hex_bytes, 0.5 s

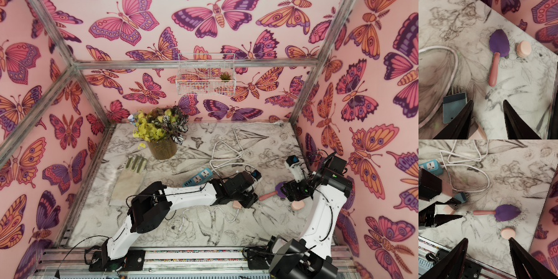R 310 702 335, -20 87 44, 93 3 37, 68. L 183 821 353, 65 72 24, 54 -22 -81, 51. Camera 888, -1 77 63, 100 1 0

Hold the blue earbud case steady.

8A95D18BA7DE87884768173F70563E82B78052B65B
